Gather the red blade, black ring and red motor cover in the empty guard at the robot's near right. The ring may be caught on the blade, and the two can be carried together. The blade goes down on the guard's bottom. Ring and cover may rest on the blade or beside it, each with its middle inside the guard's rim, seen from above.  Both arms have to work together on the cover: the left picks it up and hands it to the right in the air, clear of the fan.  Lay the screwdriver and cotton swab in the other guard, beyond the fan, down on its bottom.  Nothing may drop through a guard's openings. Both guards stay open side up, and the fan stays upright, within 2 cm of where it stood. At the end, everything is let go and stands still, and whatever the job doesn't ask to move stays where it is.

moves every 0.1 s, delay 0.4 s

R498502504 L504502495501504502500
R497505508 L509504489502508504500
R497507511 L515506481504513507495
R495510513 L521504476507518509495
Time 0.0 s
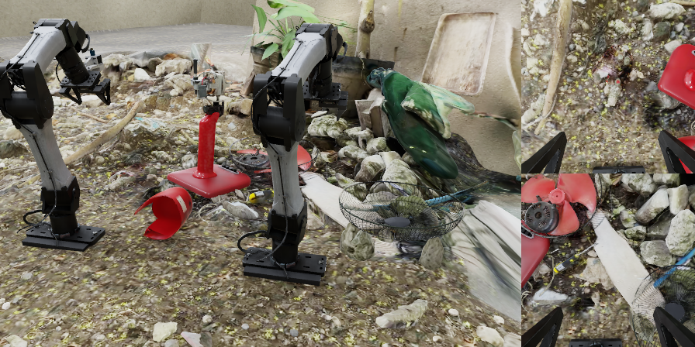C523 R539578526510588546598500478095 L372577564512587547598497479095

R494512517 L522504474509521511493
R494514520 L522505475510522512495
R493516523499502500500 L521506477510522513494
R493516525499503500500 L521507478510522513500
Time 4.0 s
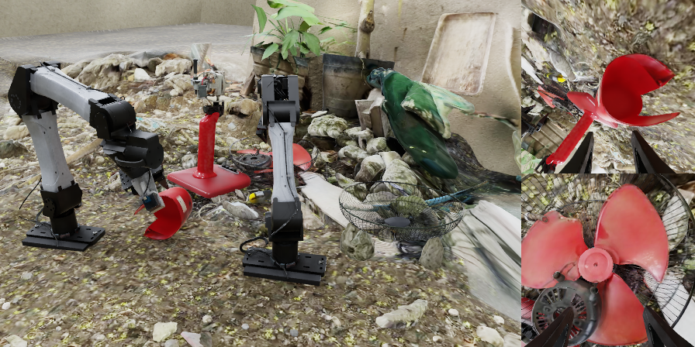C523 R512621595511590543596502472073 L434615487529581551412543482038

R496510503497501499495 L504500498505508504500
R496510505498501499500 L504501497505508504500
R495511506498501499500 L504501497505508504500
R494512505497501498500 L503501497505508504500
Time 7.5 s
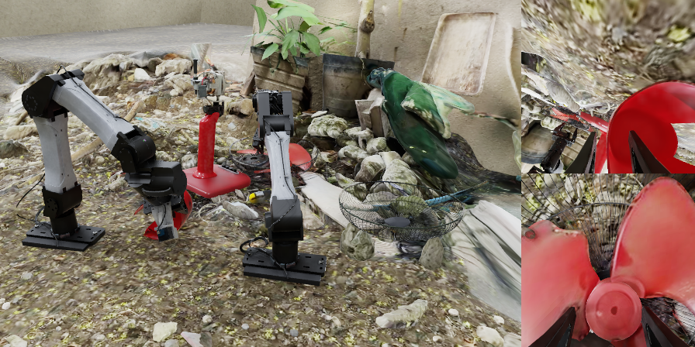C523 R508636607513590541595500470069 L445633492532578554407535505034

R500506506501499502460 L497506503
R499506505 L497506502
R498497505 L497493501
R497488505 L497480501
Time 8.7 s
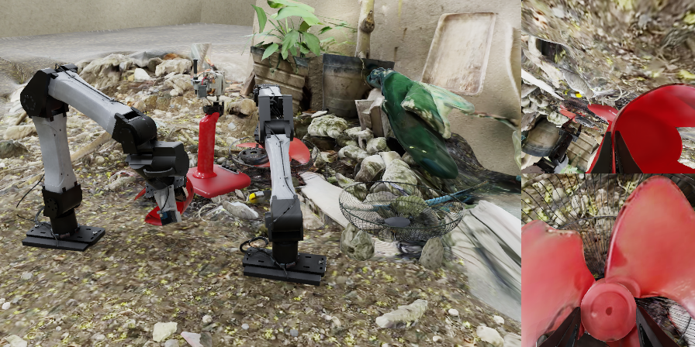C523 R509632609512590542596501470057 L448619489534578553407538504005

R503462479 L497488499
R503463480 L499488498
R503462480 L500488498500500497496
R503462482 L501490498500500497496
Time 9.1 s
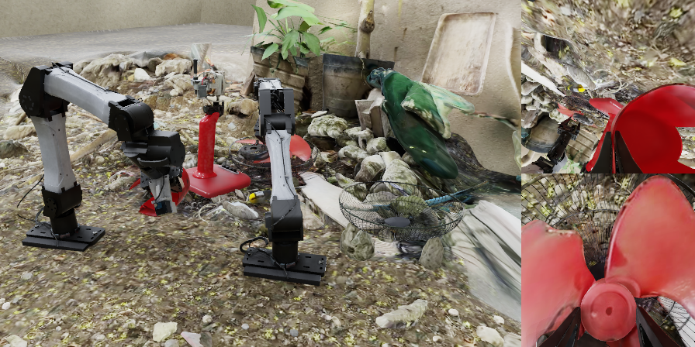C523 R509626604512591541596501471057 L446614488532578553406535504005

R503463484 L500493499
R503465485 L500497501
R503466485 L501498501
R503466485 L501499501
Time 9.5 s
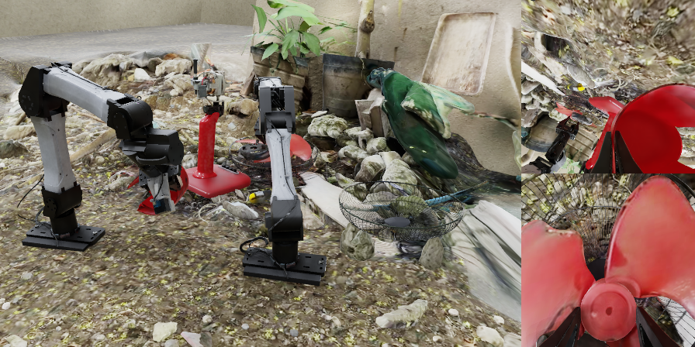C523 R509625602512591540596501471057 L446612488532578553407535504005

R502468487 L501499501
R502473491
R502484495
R501495498
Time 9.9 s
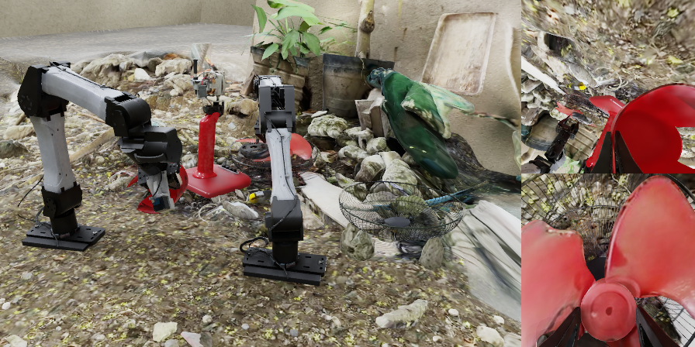C523 R510623601512591540596500471057 L445611487533578553407536504005

R501503500
R500505500
R500504501
R499504501
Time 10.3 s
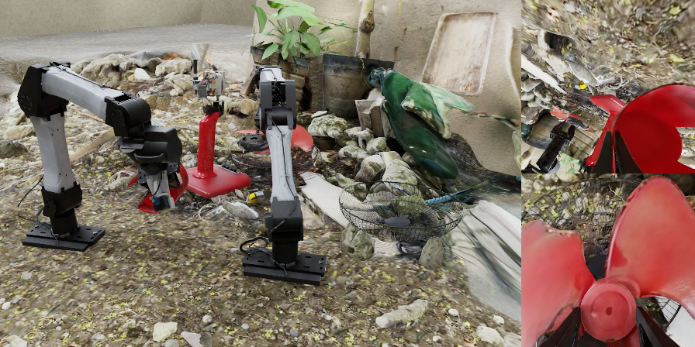C523 R510615599512590543596501470057 L446611488533578554407537504005

R499502502
R499502502
R499501502
R499501502
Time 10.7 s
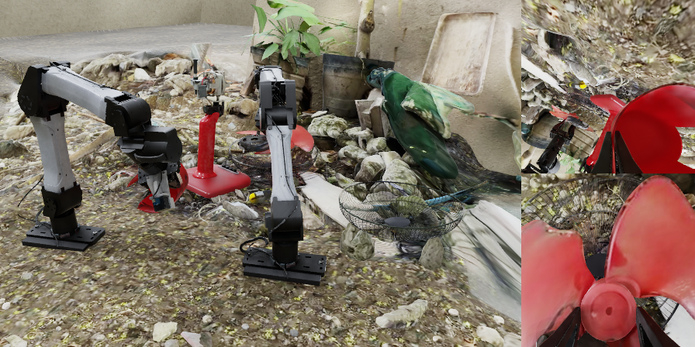C523 R510615598513590542595500470057 L446611488533578554407537504005

R499501502
R499501502
R500501502
R500501502
R500502502
R500502501
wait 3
R500502500
R506500493499502499490 L504499503497498496496
R513498485499504499490 L508498505495497493496
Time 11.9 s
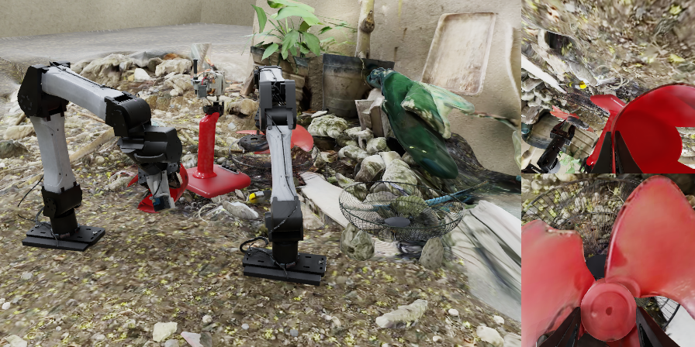C523 R510615598513590542595501470057 L446611488533578554407537504005

R522494474499506499490 L514495509491495488496
R529480467501508499490 L519495512488494484496
R525467478505507499490 L516498510489495487496
R530461479508509499490 L518498506488496486496
R531468475506510498490 L520499504488497486496
R528479471503509498490 L519499505488497486496
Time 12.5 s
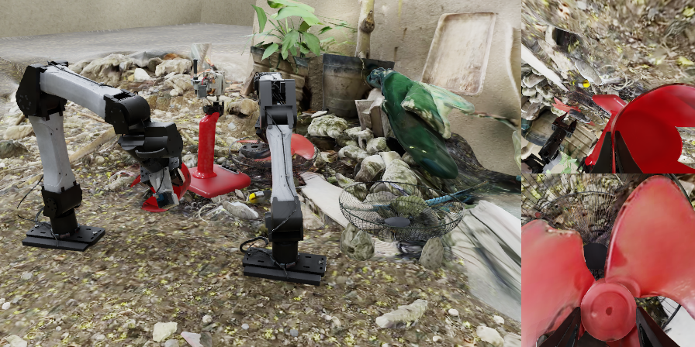C523 R511622593514593535595497468057 L448609489537577552410544500005

R530480469502509498490 L520497506487496485496
R532479468503510498490 L523495505486496483496
R529479471503509498490 L522495504487497484496
R531478469503510498490 L523494505487497482496
